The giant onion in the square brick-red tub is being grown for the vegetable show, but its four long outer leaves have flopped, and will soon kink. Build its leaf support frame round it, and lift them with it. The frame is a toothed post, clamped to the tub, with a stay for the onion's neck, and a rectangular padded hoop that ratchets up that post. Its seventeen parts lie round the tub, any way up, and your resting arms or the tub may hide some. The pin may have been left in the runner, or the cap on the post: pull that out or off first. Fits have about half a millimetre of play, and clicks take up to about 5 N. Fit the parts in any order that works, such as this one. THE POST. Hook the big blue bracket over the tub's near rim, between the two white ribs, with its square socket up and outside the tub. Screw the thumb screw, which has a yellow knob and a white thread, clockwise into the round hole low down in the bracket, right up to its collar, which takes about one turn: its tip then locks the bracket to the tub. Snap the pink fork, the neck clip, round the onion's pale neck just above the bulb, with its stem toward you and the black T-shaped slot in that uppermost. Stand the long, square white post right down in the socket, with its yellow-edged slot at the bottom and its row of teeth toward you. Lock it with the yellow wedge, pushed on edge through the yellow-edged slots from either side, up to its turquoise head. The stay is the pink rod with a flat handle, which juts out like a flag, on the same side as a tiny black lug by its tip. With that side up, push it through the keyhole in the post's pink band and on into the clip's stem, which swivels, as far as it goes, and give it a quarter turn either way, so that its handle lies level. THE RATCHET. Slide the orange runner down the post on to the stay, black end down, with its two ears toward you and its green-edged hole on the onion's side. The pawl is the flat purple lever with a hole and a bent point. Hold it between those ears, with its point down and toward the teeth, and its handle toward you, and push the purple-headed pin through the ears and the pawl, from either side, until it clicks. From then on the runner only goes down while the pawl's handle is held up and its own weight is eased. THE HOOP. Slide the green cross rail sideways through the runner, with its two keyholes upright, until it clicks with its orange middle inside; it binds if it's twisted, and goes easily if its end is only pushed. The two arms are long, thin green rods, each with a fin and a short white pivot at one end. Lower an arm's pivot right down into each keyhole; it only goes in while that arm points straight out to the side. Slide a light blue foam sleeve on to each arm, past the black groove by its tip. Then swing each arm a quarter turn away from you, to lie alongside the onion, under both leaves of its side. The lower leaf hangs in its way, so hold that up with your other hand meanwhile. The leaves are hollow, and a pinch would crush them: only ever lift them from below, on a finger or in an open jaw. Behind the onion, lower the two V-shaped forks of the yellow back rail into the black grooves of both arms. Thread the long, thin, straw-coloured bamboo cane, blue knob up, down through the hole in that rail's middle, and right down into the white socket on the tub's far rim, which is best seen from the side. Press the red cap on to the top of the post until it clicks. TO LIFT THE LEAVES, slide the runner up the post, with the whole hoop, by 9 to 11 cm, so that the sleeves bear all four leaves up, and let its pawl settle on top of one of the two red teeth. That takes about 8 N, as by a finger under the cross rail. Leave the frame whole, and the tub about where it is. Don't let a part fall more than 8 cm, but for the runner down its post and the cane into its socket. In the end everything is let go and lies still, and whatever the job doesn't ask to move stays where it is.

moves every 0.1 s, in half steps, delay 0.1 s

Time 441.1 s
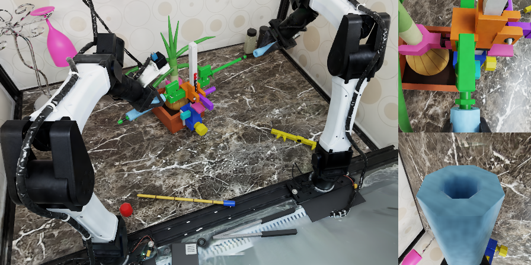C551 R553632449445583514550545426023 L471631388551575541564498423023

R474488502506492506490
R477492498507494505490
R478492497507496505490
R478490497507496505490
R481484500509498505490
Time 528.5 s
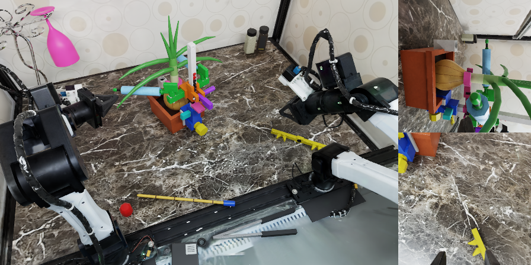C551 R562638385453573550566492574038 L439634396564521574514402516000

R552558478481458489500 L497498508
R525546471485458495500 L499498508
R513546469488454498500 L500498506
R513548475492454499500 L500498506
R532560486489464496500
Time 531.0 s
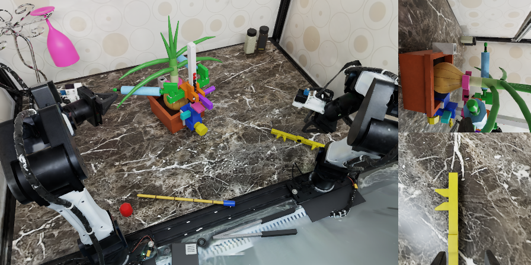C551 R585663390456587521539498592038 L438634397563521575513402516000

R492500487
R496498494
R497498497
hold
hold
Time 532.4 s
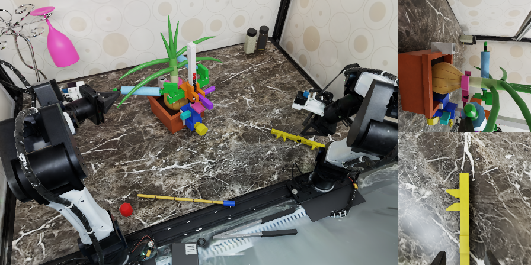C551 R584663388454587519540501592038 L441633401564521574514402516000

L504496563
L507496570
L514494575
L519492574
L522492571503494499500
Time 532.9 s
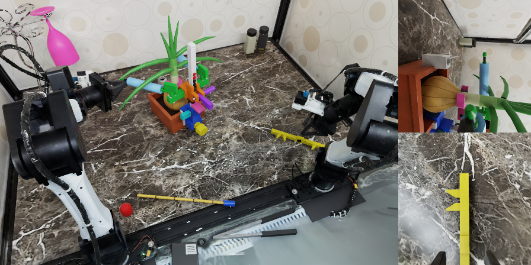C551 R584663388454587519540501592038 L444633413565522573514402516000

L521492562503494499500
L516494550501494498500
L513494541501494498500
L510494533501494498500
L509496529501494498500
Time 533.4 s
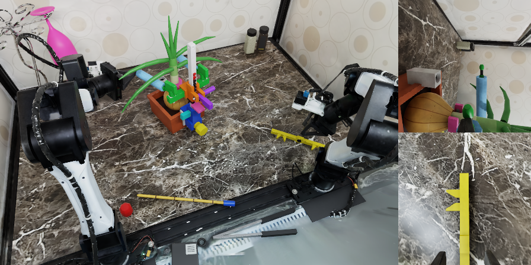C551 R584663388454587519540501592038 L449633424564521573514402515000

L509498524
L507496522
L506496519
L503496516
L503498516
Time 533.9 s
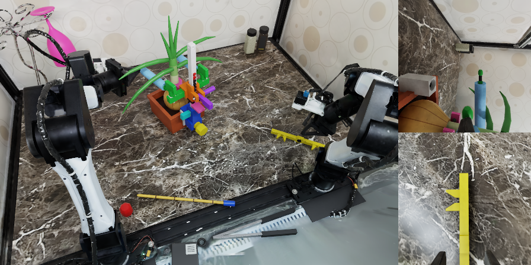C551 R584663388454587519540500592038 L452633426564521574514402516000

L505498517
L504498514
L501496509
L498496506
L496496505
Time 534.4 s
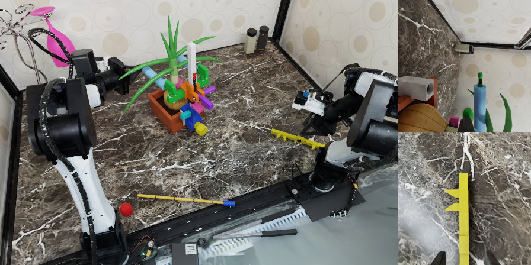C551 R584663388454587519540500592038 L453633428564521574514402516000

L496496505
L496496505
L499498504
hold
hold
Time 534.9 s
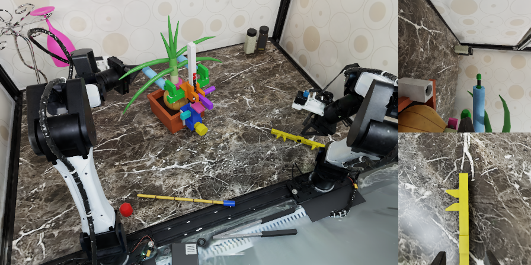C551 R584663388454587519540500592038 L452632428563521575514402516000

hold
hold
hold
R490520505
R480538508
R481538506
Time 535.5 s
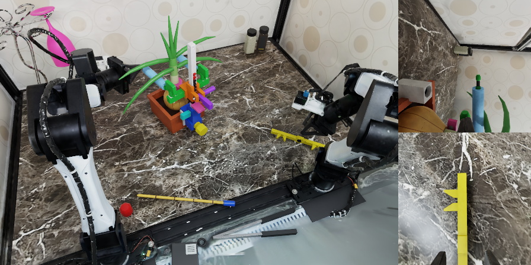C551 R583665388454587520539500592038 L452632429563520575513402515000

R480538508
R485534514
R483536511
R486534510
R490528509
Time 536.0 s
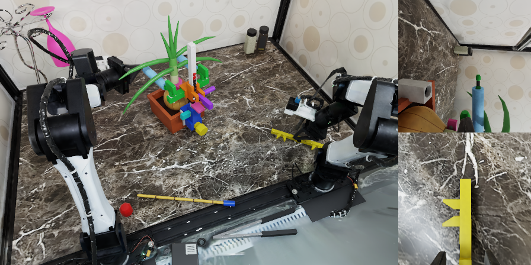C551 R579671389454587519539500592038 L452632429563520575513402515000

R491524507
R492520506
R492520504
R491522501
R491524501
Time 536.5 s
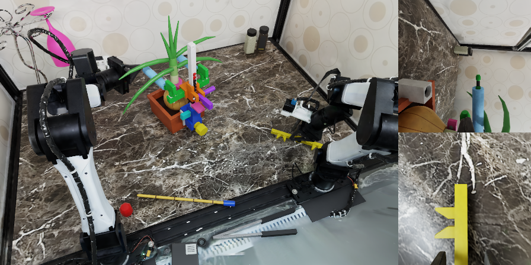C551 R578674391454586521540499592038 L452632429563520575513402515000

R494520500
R498514499
R499510497
R498510495499500497482
R498510493496500499482
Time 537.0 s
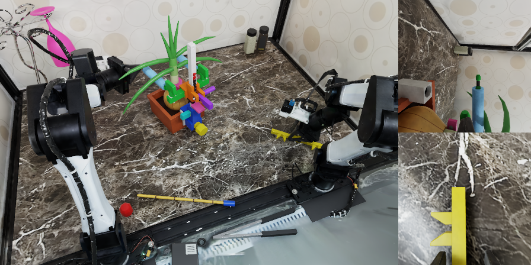C551 R577676392454586521540499592030 L452632429563520575513402515000

R498510493496500499491
R499506496
R499506496
R501504496
R503504499499500497480
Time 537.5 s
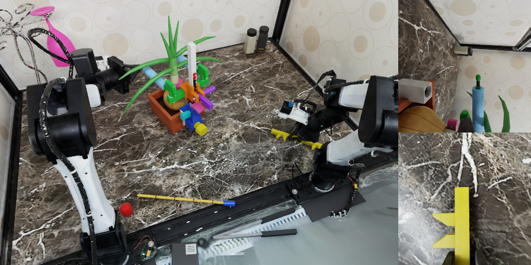C551 R577677391454586520540500592021 L452632429563520575513402515000

R502502501501500498480
R502500501501500498489
R502500501501498498489
R502500501501498498489
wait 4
R500474500 L504500499
R500448500 L511500500500504500500
R480426502508492503490 L509500499
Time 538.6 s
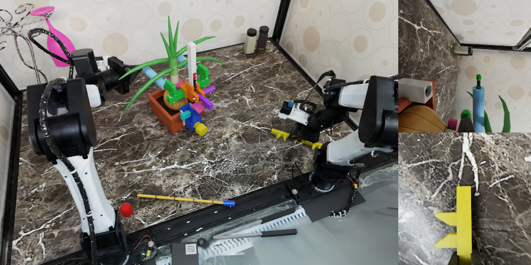C551 R577675390455587519539500592012 L453632428563521575513402516000

R461414503514488509490 L506500500
R455430495511486512490
R445434494511486517490 L485498488
R435432498514482520490 L468496476
R429428503520480522490 L460496469500500500500
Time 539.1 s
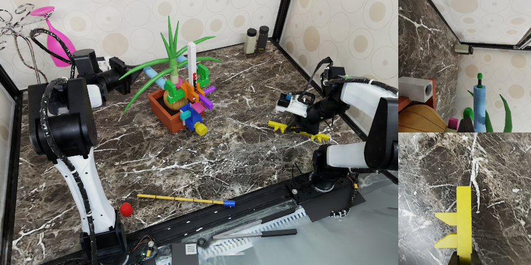C551 R570664390451585522529491595012 L453634428564521574514402516000

R425422508522480522490 L447484456
R425420510524480523490 L443468444
R428422511524482523490 L451452439508502503500
R418410516529480527490 L463412441515510512500
R407400516533476528490 L477388443517518519500
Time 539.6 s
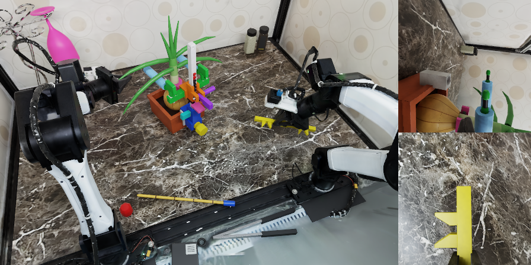C551 R555653389440577522512481597012 L442633419563523574514403518000

R396388519538470530490 L500362458521528526514
R395382523541470533490 L519342471523534531509
R395380523541472533490 L540350465522538535512
R395378523541472533490 L553372453518540534505
R401382523540472531490 L563412435512538532511
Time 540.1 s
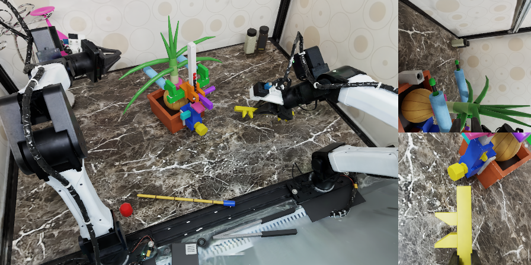C551 R537639388426564521495463593012 L443608418569526568535406500015

R410390526539476528490 L571436425509536529508
R424400524535480527490 L564458427505530523500
R429404522533480526490 L566462421507526522508
R428398519537480528490 L568458416515526524508
R426398517538478526490 L569456412519524526505
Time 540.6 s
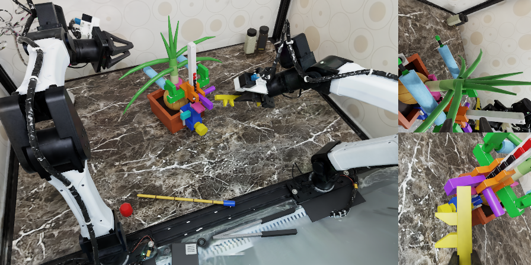C551 R522627390417553517485450585012 L457602407577535553548414487030

R432402512536478525490 L569460412519524526508
R440406513534480524490 L566472415517522525508
R443408512532480524490 L565484417514522526500
R457422508526484522490 L543490439509514518500
R462428506524486521490 L541488438510514520500
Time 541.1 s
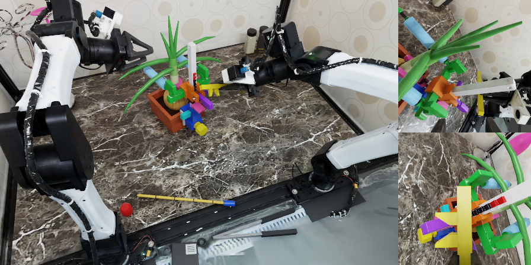C551 R513620392412546514480440577012 L470599396580541545556422472038

R465430503522486521490 L545486433512514521500
R461428501523484519490 L556484424513518524500
R470432502521486518490 L543480437511514517500
R480440502517490517490 L532480445511510517500
R487448502514492515490 L525490452507508515500
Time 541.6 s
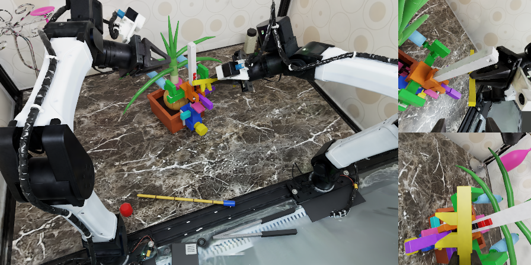C551 R509616392410543512479435573012 L479598387579547539560431460038

R489452500512494515490 L527492452505508515500
R489452502512494515490 L527488452506510513500
R489452502512494515490 L516486461507506509500
R491456501511494512490 L512490472506502506500
R496470501507496509490 L511494481505500504500
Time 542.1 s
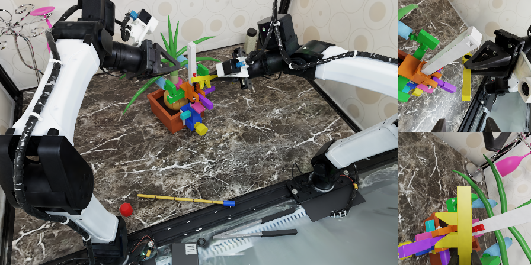C551 R507612392408538512480431570012 L485599382578551536563436456038

R497488501 L513494488
L512490491506498502500
L511486493506498500500
R504504501 L511484493506498500500
R504504501 L506482494506498500500
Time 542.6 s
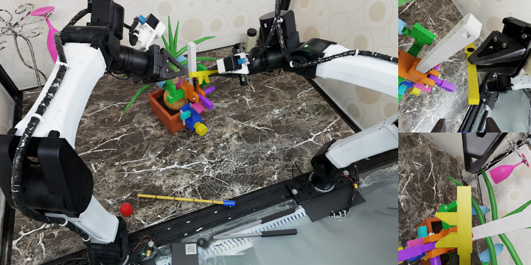C551 R507610392407536511481429568012 L488601381578553534563437455038

R502504501 L503480492506496500500
R502504501 L498480493505496498500
R502504501 L499480491505496498500
R502504501 L498478489
R501504498 L498476489
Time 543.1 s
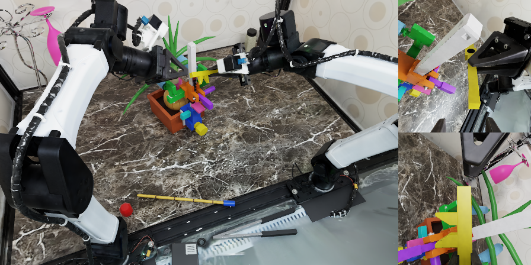C551 R507609392407536511481429568012 L489602382577553535564437455038

R501504498 L498478489
R502504501 L498486493
R502504501 L498496499
R503504499
R501504498
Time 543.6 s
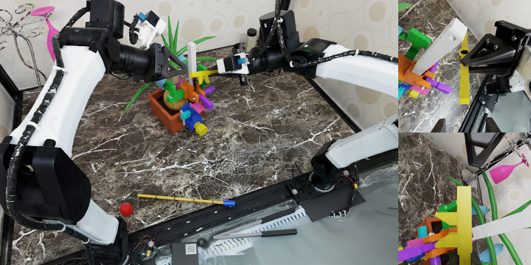C551 R507610392407536511481430568012 L489598380577551537563438454038

R502504501
R502504501
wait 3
L516514508499500502492
L528524512499500502492
L533530514
L530530517
L522522521
L518516521
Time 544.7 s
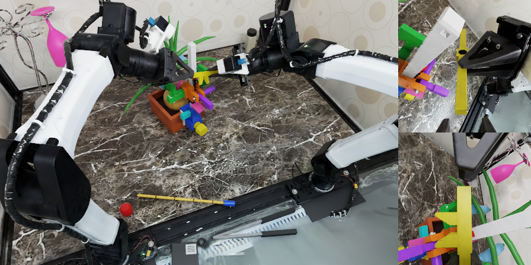C551 R507610392407536511481430568012 L494603382577552536564438453030

L517514519
L516516516
L516518514
L516518514
L514516513
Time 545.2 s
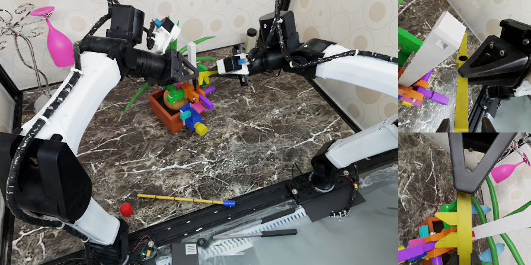C551 R507610392407536511481430568012 L497604383577552537564439453030

L509512510
L506510506
L504510506498498499490
L503510503498500499490
L503510503498500499495
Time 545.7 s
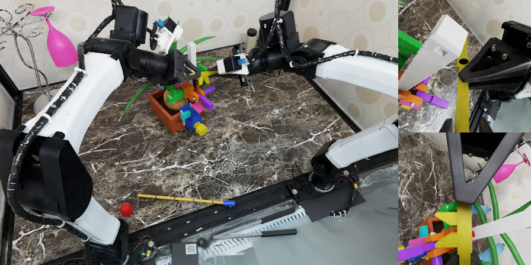C551 R507610392407536511481430568012 L497605384577552537564438454021

L503508503
L503506503
L504506501
L502502501500500500479
L500502500500500500479
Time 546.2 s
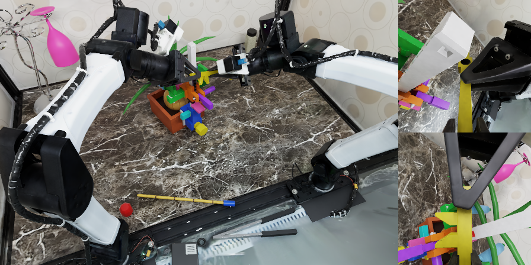C551 R507610392407536511481430568012 L498606385577552537564438454011

L500498500500500500490
L500500500500500500490
L500500500500500500490
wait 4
R502498505500504500490
R507498511503506499490
R507498511503506499514
R507498509501506498514
R506498508500506500512
R502500505
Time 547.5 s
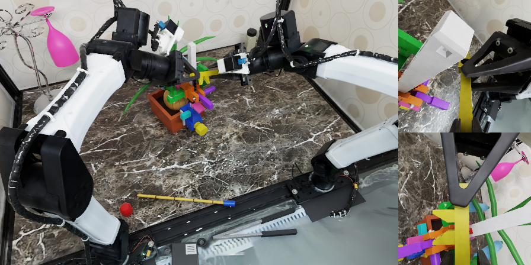C551 R508610393408536513482429568025 L498606385577552537564438454012

R501502503
R501502503
R515496499 L484492490509502503490
R529490495 L471482481517506506490
R541486491498498499500 L457470464531512509490
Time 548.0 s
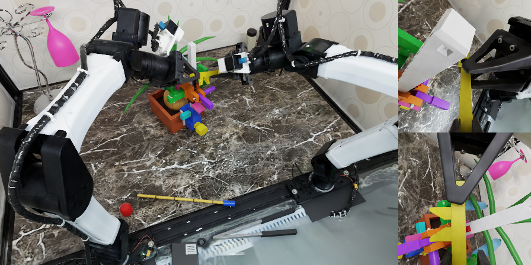C551 R509609393408537515483429569025 L498606384577552537564439453012

R543482487 L446456447540516512490
R536486481498490499540 L447450433548520515490
R530490474496488499540 L453446429552524514490
R519492477498488499540 L461452429550524515490
R507490481500488500531 L465456431547524516490
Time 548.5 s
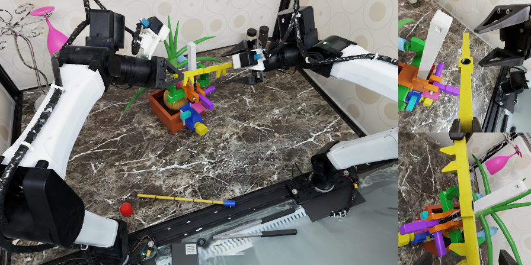C551 R517607393408537516484430569074 L486599376575548546565460436012

R499490485499490502521 L473458438545522516490
R498490489499492502506 L475458445542520514490
R497490490499494502500 L479456457538516513490
R498490493499494502500 L480452467536514513490
R498490495 L481442483536510513490
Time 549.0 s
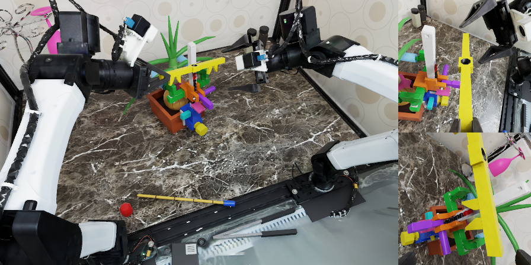C551 R518607391408537513482430569094 L480593369574545551563482424012

R497490497 L480426491538508511490
R498496499 L477412505541504510490
L475408517541502510490
L482430515532502507490
L480438527529502508490
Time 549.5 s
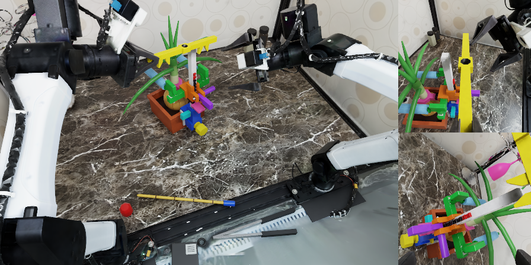C551 R517606391407536511481430569094 L475580373570538560564503424012

L474438538531500509490
L476436538531500509490
L473442548533500509490
L472446556534500512490
L469448563534500512490
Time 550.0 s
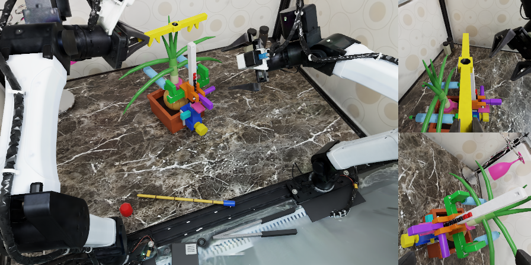C551 R517606391407536511481430569094 L470575382566534566566514426012

L469456572531500513490
L468464574530500512490
L476468551526502511490
L477476547523502508490
L477478547523502508490
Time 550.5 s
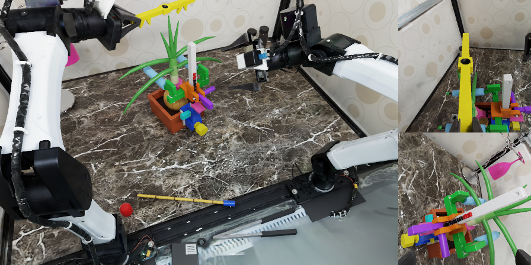C551 R517606391407536511481430569094 L464574397563532571566525429012

L475482555521504505490
L471490560518504504490
L471506560515506501490
L472516556513508498490
L483504536513510498490
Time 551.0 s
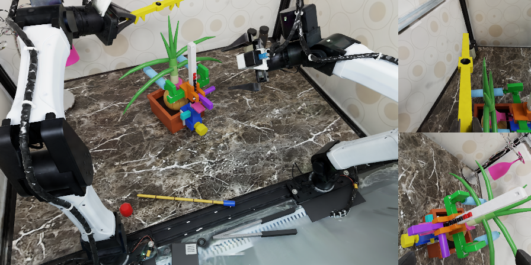C551 R517606391407536511481430569094 L458580409563530571567526430012

L482516534508512494490
L482530534505514493490
L477544541501514490490
L483534530501512492490
L487540525500512489490
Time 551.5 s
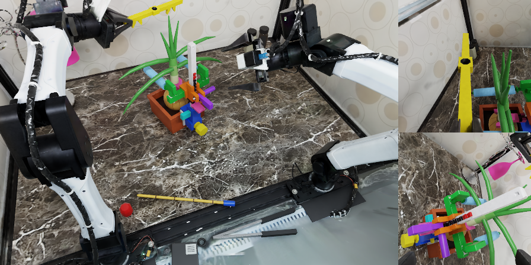C551 R517606391407536511481430569094 L453589418567529568565521427012

L488542521498512487490
L484556526495512483490
L486546523495508485490
L489552519493508485490
L495552515491508484490
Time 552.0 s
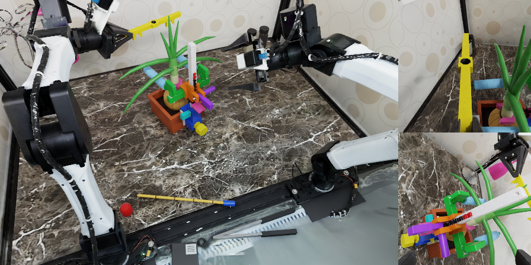C551 R517606391407536511481430569094 L451601423571528564564512424012

L497550514493508483490
L499560515488508481490
L502560513487508483490
L500542511491506484490
L502534505494506487490
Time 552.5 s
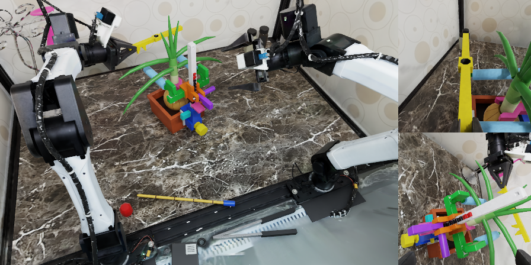C551 R517606391407536511481430569094 L451615426575527560562499422012

L502526501496506488490
L503522499497506490490
L503518499498506493490
L501516498500504494490
L501514496500504494490
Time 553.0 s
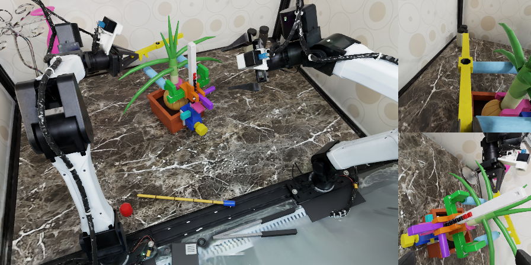C551 R517606391407536511481430569094 L451620427576527559562494422012

L501514496500504494490
L501514496501504496490
L503514497501504496490
L503514497501504496490
L503508499501504496490
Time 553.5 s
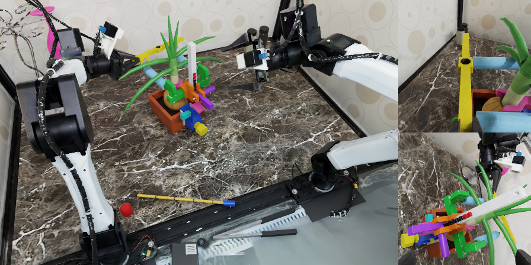C551 R517606391407536512481430569094 L452623426577526559562493422012

L501504498501504496490
L501500498501506496490
L503500497501506496490
L503500497501504496490
L501498496
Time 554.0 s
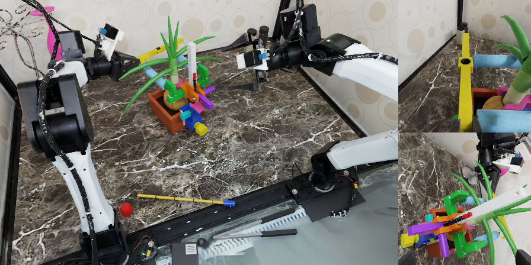C551 R517606391407536512481430569094 L452624427577526558562493422012

L501498496
hold
hold
hold
hold
